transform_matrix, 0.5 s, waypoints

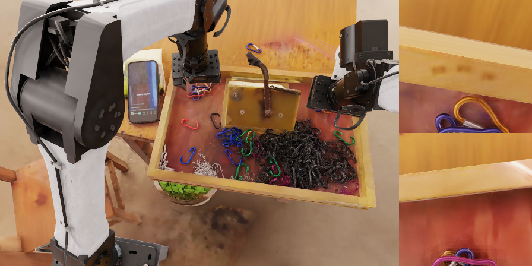R 401 -194 29, 43 -5 -90, -11 -99 0, 61. L 411 110 26, 4 2 -100, 19 -98 -1, 61. Camera 62 7 558, 38 14 -91, 16 -98 -8
right matrix: 0.898 -0.109 0.427 0.401 -0.098 -0.994 -0.047 -0.194 0.429 0.001 -0.903 0.029; gripper: 0.061
left matrix: 0.980 0.193 0.041 0.411 0.192 -0.981 0.023 0.110 0.045 -0.015 -0.999 0.026; gripper: 0.061

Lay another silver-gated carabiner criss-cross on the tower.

right matrix: 0.895 -0.108 0.434 0.406 -0.097 -0.994 -0.046 -0.193 0.436 -0.001 -0.900 0.019; gripper: 0.062
left matrix: 0.980 0.193 0.041 0.412 0.192 -0.981 0.023 0.109 0.045 -0.015 -0.999 0.019
